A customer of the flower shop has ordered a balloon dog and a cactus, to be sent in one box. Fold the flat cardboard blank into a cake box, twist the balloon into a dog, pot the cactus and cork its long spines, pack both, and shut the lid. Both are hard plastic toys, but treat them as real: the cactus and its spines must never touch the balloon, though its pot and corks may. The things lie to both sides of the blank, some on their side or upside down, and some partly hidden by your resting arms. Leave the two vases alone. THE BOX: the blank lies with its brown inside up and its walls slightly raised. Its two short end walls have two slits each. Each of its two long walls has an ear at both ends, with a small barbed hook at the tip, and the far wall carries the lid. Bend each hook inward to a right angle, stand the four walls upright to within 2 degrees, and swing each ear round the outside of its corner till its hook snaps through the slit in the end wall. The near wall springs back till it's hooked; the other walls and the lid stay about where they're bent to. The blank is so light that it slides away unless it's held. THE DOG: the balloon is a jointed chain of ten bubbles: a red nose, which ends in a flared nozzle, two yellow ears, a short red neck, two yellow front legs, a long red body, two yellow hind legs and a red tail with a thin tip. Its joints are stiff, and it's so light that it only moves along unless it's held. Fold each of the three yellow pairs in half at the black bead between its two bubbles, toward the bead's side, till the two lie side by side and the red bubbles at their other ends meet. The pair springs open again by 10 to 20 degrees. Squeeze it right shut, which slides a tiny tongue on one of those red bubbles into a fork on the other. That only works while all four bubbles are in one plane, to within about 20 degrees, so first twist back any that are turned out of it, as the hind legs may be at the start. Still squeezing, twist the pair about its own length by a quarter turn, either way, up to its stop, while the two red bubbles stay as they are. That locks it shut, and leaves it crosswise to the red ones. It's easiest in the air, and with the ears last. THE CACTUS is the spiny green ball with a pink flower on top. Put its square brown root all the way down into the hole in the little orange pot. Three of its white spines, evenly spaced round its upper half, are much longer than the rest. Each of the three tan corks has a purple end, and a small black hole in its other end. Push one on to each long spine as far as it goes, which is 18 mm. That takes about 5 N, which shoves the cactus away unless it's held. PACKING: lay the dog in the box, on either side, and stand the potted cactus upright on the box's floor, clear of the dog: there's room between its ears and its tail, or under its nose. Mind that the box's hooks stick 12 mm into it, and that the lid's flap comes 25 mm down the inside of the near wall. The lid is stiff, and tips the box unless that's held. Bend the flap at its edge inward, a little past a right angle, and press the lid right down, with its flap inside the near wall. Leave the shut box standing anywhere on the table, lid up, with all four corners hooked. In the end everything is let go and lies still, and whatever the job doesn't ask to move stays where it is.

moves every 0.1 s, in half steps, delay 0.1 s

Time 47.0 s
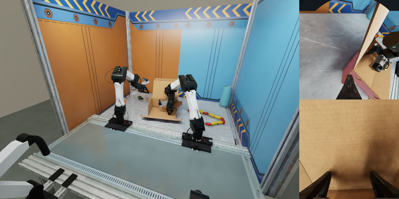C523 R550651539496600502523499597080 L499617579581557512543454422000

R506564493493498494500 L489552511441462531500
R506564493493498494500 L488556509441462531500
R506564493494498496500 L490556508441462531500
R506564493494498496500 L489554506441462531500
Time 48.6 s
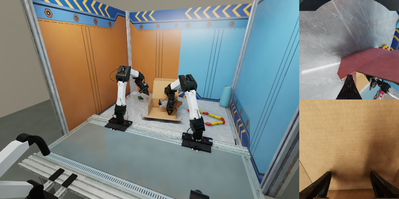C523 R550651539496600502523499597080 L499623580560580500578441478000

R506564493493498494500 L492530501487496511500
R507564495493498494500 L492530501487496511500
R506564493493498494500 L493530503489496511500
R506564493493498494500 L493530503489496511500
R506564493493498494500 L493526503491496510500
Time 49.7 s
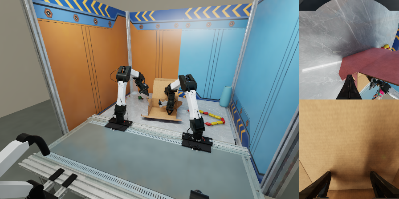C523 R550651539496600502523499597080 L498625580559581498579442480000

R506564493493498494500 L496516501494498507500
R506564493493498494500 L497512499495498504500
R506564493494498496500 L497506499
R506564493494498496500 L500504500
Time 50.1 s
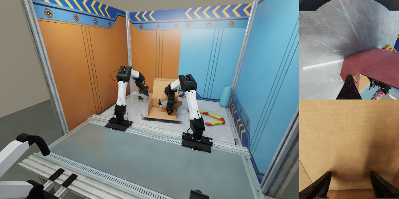C523 R550651539496600502523499597080 L498627580557582497580443482000

R506564493493498494500 L500504500
R508564493493498494500 L499504498
R508564493493498494500 L499504498
R506564493493498494500 L507522502
R506564493493498494500 L518538502
R506564493493498494500 L524552502
R506564493493498494500 L528562500
R506564493494498496500 L515552488
R506564493494498496500 L505534479
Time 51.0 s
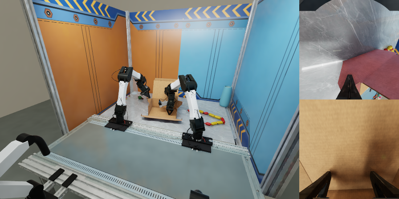C523 R550651539496600502523499597080 L501631580557582496580443482000

R508564493493498494500 L493520471
R506564493493498494500 L486506469
R506564493493498494500 L487492466
R509564495493498494500 L490486463
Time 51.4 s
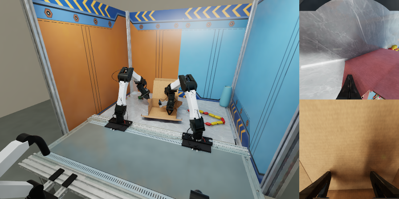C523 R550651539496600502523499597080 L501637576556583495581444484000

R506564493493498494500 L497490458
R506564493494498496500 L505494456
R506564493494498496500 L513496455
R508564493493498494500 L518496457
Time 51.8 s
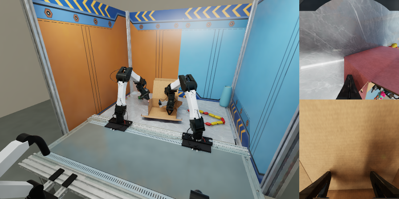C523 R550651539496600502523499597080 L501636572556583497581444482000

R508564493493498494500 L513496467
R506564493493498494500 L508496471
R507564495493498494500 L504496475
R508564493493498494500 L504496475
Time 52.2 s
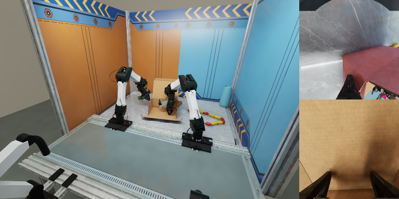C523 R550651539496600502523499597080 L502636570555583499582445483000

R506564493493498494500 L481494477
R506564493494498496500 L457492478
R506564493493498494500 L437460479
R508564493493498494500 L426428485
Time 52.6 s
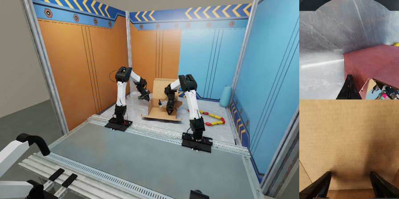C523 R550651539496600502523499597080 L500636569555584497582446483000

R508564493493498494500 L456430480514500503540
R506564493493498494500 L492446473528500513540
R508564493493498494500 L513470465537498520535
R508564493493498494500 L514492469540490528511
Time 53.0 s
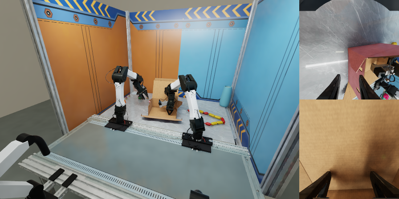C523 R550651539496600502523499597080 L494627567553585504584449480042

R506564493494498496500 L506500487543482529505
R506564493494498496500 L503498501549478529500
R507564495493498494500 L503492507551476528500
R506564493493498494500 L504488509553474527500
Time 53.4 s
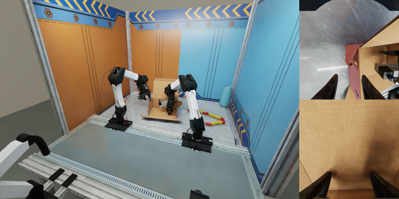C523 R550651539496600502523499597080 L498627560540589521590467472050

R508564493493498494500 L502486512551474523500
R508564493493498494500 L497486514548474520500
R506564493493498494500 L491484516543474518500
R506564493494498496500 L491482516542476514500
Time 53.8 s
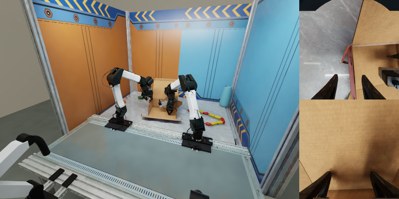C523 R550651539496600502523499597080 L501627557527588540594485471050

R506564493494498496500 L490482514539478513500
R508564493493498494500 L491484510537480514500
R506564493493498494500 L489486511532482511500
R508564493493498494500 L488490513524484508500
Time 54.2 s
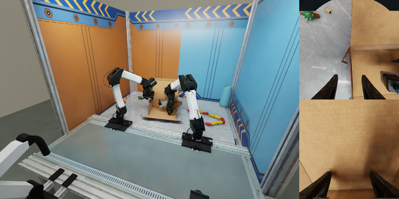C523 R550651539496600502523499597080 L503625555518582555596496474050

R508564493493498494500 L485494516517486504500
R506564493493498494500 L485498516512488504500
R506564493493498494500 L488502513510492503500
R506564493494498496500 L489502511510494503500
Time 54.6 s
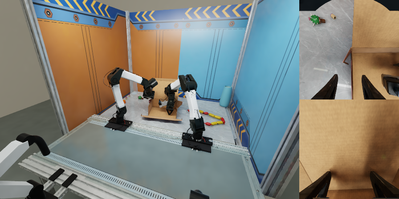C523 R550651539496600502523499597080 L502624556514579560597499477050

R506564493494498496500 L491504510507494502500
R508564493493498494500 L491504510507494502500
R508564493493498494500 L490504508507494502500
R506564493493498494500 L490504508507496502500
R506564493493498494500 L490504508507496502500
R508564493493498494500 L490504508507496502500
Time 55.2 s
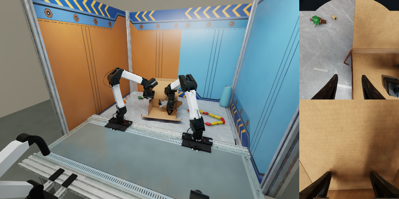C523 R550651539496600502523499597080 L502624556514578560598499478050

R508564493493498494500 L490504508507496502500
R506564493494498496500 L490502508507496502500
R506564493494498496500 L490504508506496504500
R506564493493498494500 L490502508506496504500
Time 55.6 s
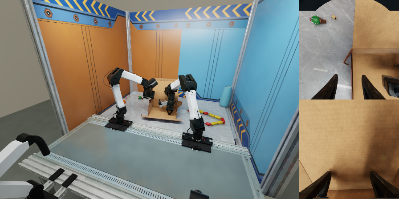C523 R550651539496600502523499597080 L502624556514578561598499478050

R508564493493498494500 L490502508507496502500
R509564495493498494500 L490502508507496502500
R506564493493498494500 L490502508506496504500
R506564493493498494500 L490502508506496504500
R506564493493498494500 L490502508506496504500
R506564493494498496500 L490502508506496504500
R506564493494498496500 L490502508507496502500
R509564495493498494500 L491502505505496502500
R508564493493498494500 L493504505
R508564493493498494500 L495502504
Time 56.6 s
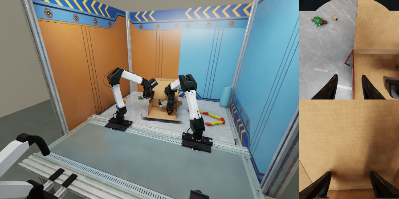C523 R550651539496600502523499597080 L502624557513578562598500479050

R506564493493498494500 L497502503
R506564493493498494500 L497502503
R506564493493498494500 L501508525
R506564493494498496500 L505514543
R506564493494498496500 L511516545
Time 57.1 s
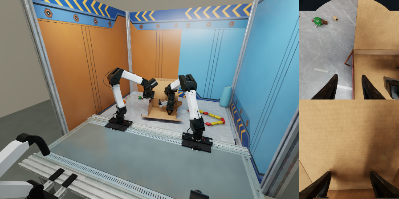C523 R550651539496600502523499597080 L502625558512577562598501479050

R506564493493498494500 L514510544
R508564493493498494500 L522502537504504494500
R508564493493498494500 L524498536504506492500
R506564493493498494500 L523496532504506492500
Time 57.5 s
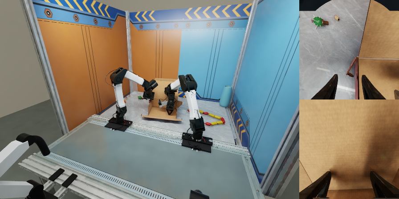C523 R550651539496600502523499597080 L501629563509578562598504481050

R508564493493498494500 L522492524504504492500
R508564493493498494500 L520494520504504492500
R506564493493498494500 L520496520504504492500
R506564493494498496500 L518500521502504493500
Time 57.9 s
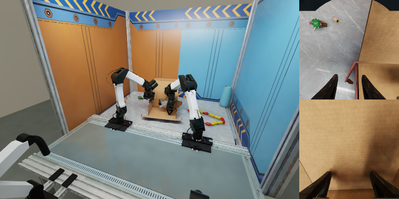C523 R550651539496600502523499597080 L502630566510577563598504480050

R506564493494498496500 L517504522502502493500
R506564493493498494500 L515504518502502493500
R508564493493498494500 L514498514502502493500
R508564493493498494500 L512494510502502493500
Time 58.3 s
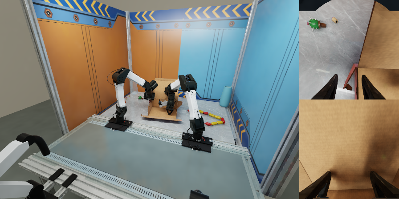C523 R550651539496600502523499597080 L503632568510577563598504480050

R508564493493498494500 L512494508500502494500
R508564493493498494500 L509496507
R506564493493498494500 L509496507
R508564493493498494500 L509496507
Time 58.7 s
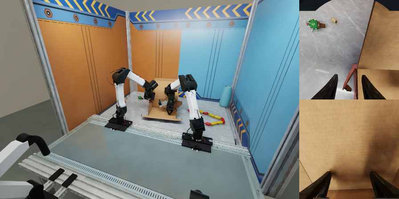C523 R550651539496600502523499597080 L503632568511577563598503480050

R506564493493498494500 L511494507
R506564493493498494500 L509496507
R506564493494498496500 L509494507
R506564493494498496500 L509494507
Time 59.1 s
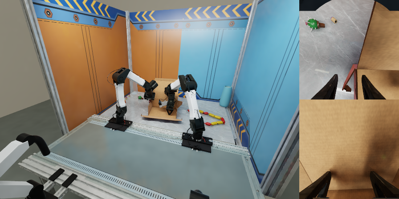C523 R550651539496600502523499597080 L503632568511577562598502480050

R506564493493498494500 L508494505
R508564493493498494500 L508494505
R508564493493498494500 L508494505
R508564493493498494500 L508494505
R506564493494498496500 L508494505
R506564493493498494500 L507494506
R508564493493498494500 L506494504
R508564493493498494500 L503496503
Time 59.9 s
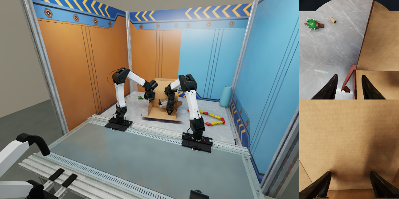C523 R550651539496600502523499597080 L504632569512577562598501479050

R508564493493498494500 L503496503
R506564493493498494500 L503496501
R508564493493498494500 L503496501
R506564493494498496500
R506564493494498496500
R506564493493498494500 L506498500502500499479
R508564493493498494500 L512498498500502500479
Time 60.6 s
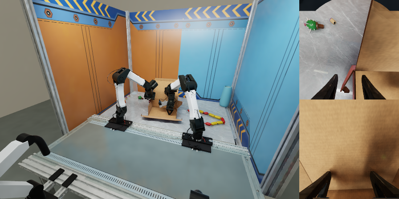C523 R550651539496600502523499597080 L504631569513577563598501479045

R508564493493498494500 L511500496500500500489
R508564493493498494500 L507500497
R506564493493498494500 L508502493500500500479
R506564493493498494500 L512502491501500502479
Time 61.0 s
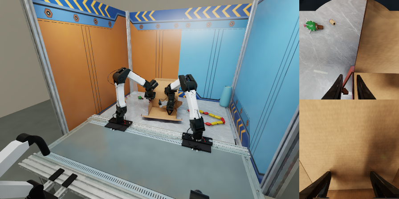C523 R550651539496600502523499597080 L505631570513577563598501479024

R506564493493498494500 L514502491500500500482
R508564493493498494500 L504502494501498502492
R508564493493498494500 L500502494
R506564493494498496500 L500502494
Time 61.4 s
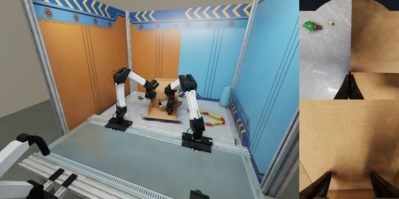C523 R550651539496600502523499597080 L507631569513576563598500479005

R506564493494498496500 L500502494
R508564493493498494500 L500502494
R508564493493498494500 L500502494
R508564493493498494500 L500502494499500503527
R508564493493498494500 L500502494499500503527
R508564493493498494500 L499502496499500503518
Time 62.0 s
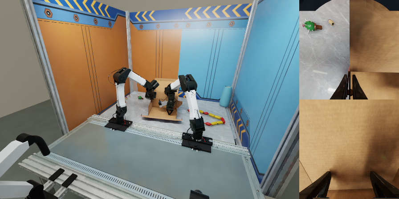C523 R550651539496600502523499597080 L507631569513576563598500479021

R508564493493498494500 L494502502
R506564493493498494500 L494502502
R506564493493498494500 L494500502
R508564493494498496500 L486474486
R508564493494498496500 L477448468
R508564493493498494500 L472446459
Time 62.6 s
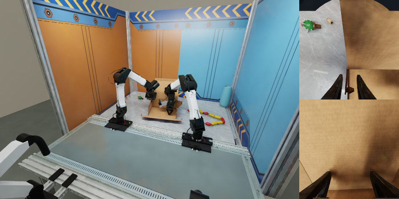C523 R550651539496600502523499597080 L507631567513577562597502478030

R508564493493498494500 L469448463503496497500
R508564493493498494500 L468466471504494499500
R508564493493498494500 L470484477501494502500
R508564493493498494500 L471494479499494503500
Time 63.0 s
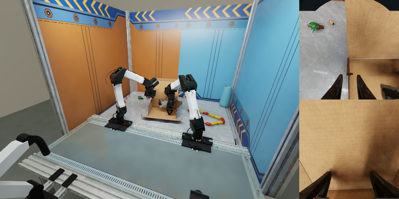C523 R550651539496600502523499597080 L506624561515577563597500477030

R508564493493498494500 L469496480499494503500
R506564493493498494500 L470494482501494502500
R508564493493498494500 L469494480
R508564493493498494500 L470498482
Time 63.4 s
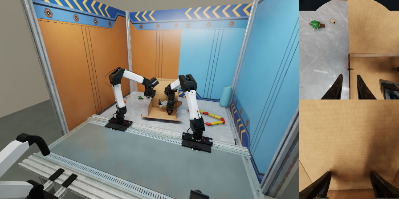C523 R550651539496600502523499597080 L505623559515577562597500477030

R506564493493498494500 L472500487
R506564493494498496500 L474502493
R508564493493498494500 L475504496
R508564493493498494500 L477502496
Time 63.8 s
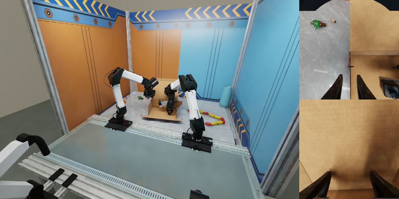C523 R550651539496600502523499597080 L504622557514577562597500477030

R508564493493498494500 L477502496
R508564493493498494500 L477502496
R506564493493498494500 L477502496
R506564493493498494500 L478502498
R508564493493498494500 L478502498
R508564493493498494500 L478502498
R506564493494498496500 L480502497
R506564493494498496500 L480502497
R508564493493498494500 L482500498
R508564493493498494500 L485500499
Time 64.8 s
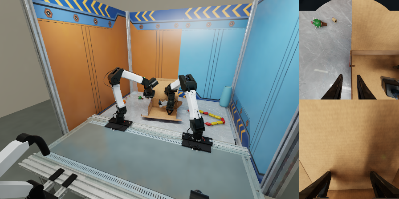C523 R550651539496600502523499597080 L503622557514577562597501478030

R508564493493498494500 L485500499
R508564493493498494500 L484500497
R508564493493498494500 L485500499
R508564493493498494500 L489500498
R508564493493498494500 L491500499
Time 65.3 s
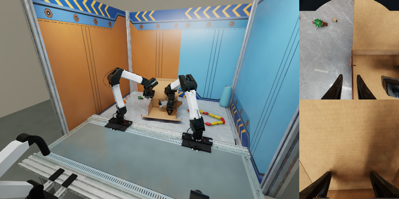C523 R550651539496600502523499597080 L502622557513577563598501478030

R508564493493498494500 L491502499
R508564493493498494500 L491502499
R508564493493498494500 L491500499
R506564493493498494500 L491502499
R506564493493498494500 L491500499
R506564493494498496500 L491500499
R506564493494498496500 L489504464481486490538
R508564493493498494500 L486506428461474481538
R508564493493498494500 L487506396445464472520
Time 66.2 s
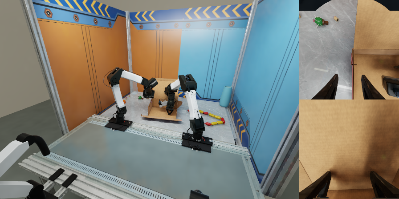C523 R550651539496600502523499597080 L501623555512579561598499482058

R508564493493498494500 L492502381434458467500
R508564493493498494500 L493502374429454465500
R508564493493498494500 L490506371425454464500
R508564493493498494500 L491506367425452464500
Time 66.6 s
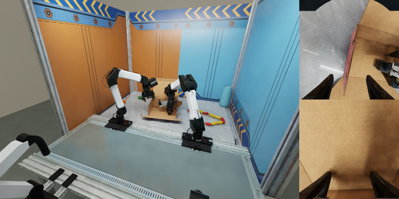C523 R550651539496600502523499597080 L501623540516590540598482502068

R508564493493498494500 L492506364423454465500
R508564493493498494500 L489520357422454467500
R508564493493498494500 L485536352419456471500
R508564493493498494500 L485566364435466480500
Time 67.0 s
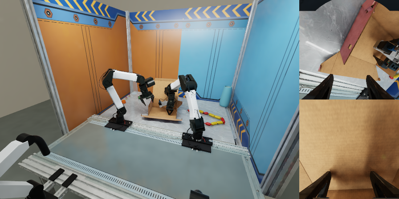C523 R550651539496600502523499597080 L500623522528595515590468531068

R506564493493498494500 L490586382451474484500
R508564493493498494500 L502566425469482490500
R506564493494498496500 L511530462479486491500
R506564493494498496500 L523498487487490488500
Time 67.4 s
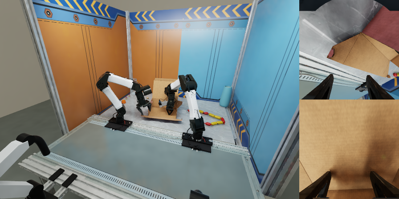C523 R550651539496600502523499597080 L495635506531595499584473546068

R508564493493498494500 L515496490491494493500
R508564493493498494500 L507500489490498497500
R508564493493498494500 L502502489491500499500
R508564493493498494500 L500502489491500499500
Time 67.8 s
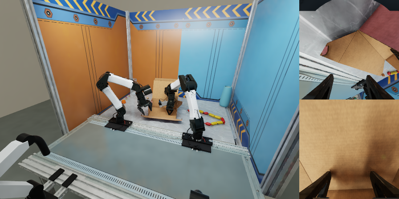C523 R550651539496600502523499597080 L498634506535594500582470549068

R508564493493498494500 L500502487491500499500
R508564493493498494500 L500502487491500499500
R506564493493498494500 L500502487491502499500
R508564493493498494500 L498502488492502501500
R508564493493498494500 L498502488492502501500
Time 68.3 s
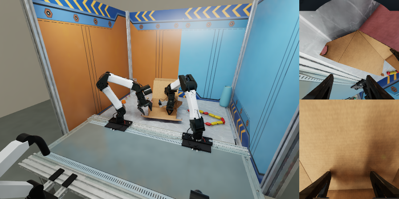C523 R550651539496600502523499597080 L498634506535594500581470550068

R506564493493498494500 L498502488492502501500
R506564493493498494500 L498502488492502501500
R506564493494498496500 L498502488492502501500
R506564493494498496500 L498502490492502501500
R508564493493498494500 L497504493
R508564493493498494500 L497504497
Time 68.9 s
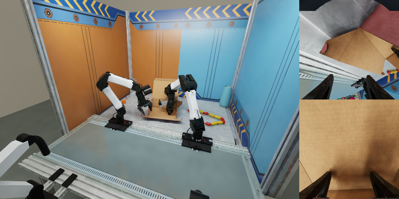C523 R550651539496600502523499597080 L498634505536593497581470550068

R508564493493498494500 L497504497
R508564493493498494500 L497504499
R508564493493498494500 L497504499
R508564493493498494500 L497504499
R508564493493498494500 L496504500
R508564493493498494500 L497504499
R508564493493498494500 L497504499
R506564493493498494500 L496526501
R506564493493498494500 L495548504
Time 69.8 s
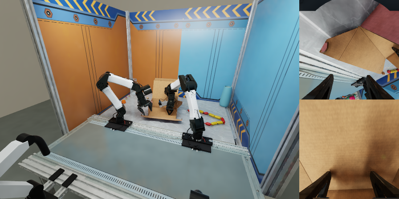C523 R550651539496600502523499597080 L498634505536593496581471550068

R506564493494498496500 L495568504
R508564493494498496500 L500572506
R506564493493498494500 L510544505
R508564493493498494500 L515520505502500493500
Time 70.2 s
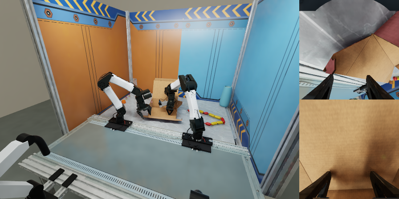C523 R550651539496600502523499597080 L495644505532595495582475551068

R508564493493498494500 L521500528504500492500
R508564493493498494500 L518498549
R508564493493498494500 L515482558505502507500
R508564493493498494500 L522458552504506511500
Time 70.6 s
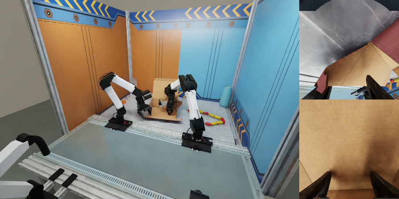C523 R550651539496600502523499597080 L497646508534594496580473554068

R508564493494498496500 L526440559511508519500
R505564492492498496500 L528436564517508523500
R505564492492498496500 L529442572519506527500
R505564492492498496500 L528450579521506528500
